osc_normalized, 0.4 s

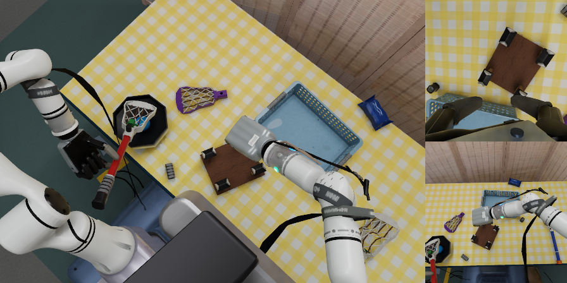R 395 38 262, -10 -16 -98, -7 99 -15, 33, tips -10 73 129, -9 129 136, -15 89 80, -33 88 75, -52 93 72. L 154 267 259, 45 -89 -11, -51 -15 -85, 20, tips -7 79 128, -5 124 136, 5 90 80, 22 91 75, 41 97 72. Camera 210 -18 1110, 17 16 -97, 67 -74 0

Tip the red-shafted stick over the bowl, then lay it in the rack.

[0.000, 0.000, 0.000, 0.000, 0.000, 0.000, 0.22, 0.000, 0.000, 0.000, 0.000, 0.000, 0.000, 0.000, 0.000, 0.000, 0.000, 0.000, 0.000, 0.000, 0.000, 0.000, 0.336, -0.095, -0.023, 0.255, -0.070, 0.058, 1.00, 0.000, 0.000, 0.000, 0.000, 0.000, 0.000, 0.000, 0.000, 0.000, 0.000, 0.000, 0.000, 0.000, 0.000, 0.000]
